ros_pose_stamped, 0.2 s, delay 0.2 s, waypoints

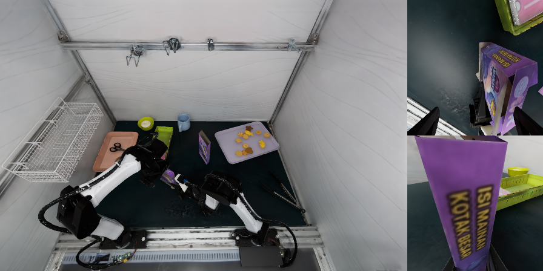R 263 98 46, 54 83 -13, 84 -54 0, 26. L 247 158 153, 12 -6 -99, 83 -55 14, 88. Camera -125 -41 927, 63 -2 -78, -2 -100 1
right_pose: {position: {x: 0.2631, y: 0.0977, z: 0.0464}, orientation: {x: -0.659, y: -0.359, z: -0.580, w: 0.317}}
right_gripper: {position: 0.0263}
left_pose: {position: {x: 0.2466, y: 0.1584, z: 0.1525}, orientation: {x: 0.878, y: 0.473, z: 0.040, w: 0.057}}
left_gripper: {position: 0.0880}

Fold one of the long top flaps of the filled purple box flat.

right_pose: {position: {x: 0.2639, y: 0.0982, z: 0.0467}, orientation: {x: -0.661, y: -0.355, z: -0.580, w: 0.318}}
right_gripper: {position: 0.0208}
left_pose: {position: {x: 0.2430, y: 0.1638, z: 0.1373}, orientation: {x: 0.879, y: 0.472, z: 0.039, w: 0.065}}
left_gripper: {position: 0.0883}
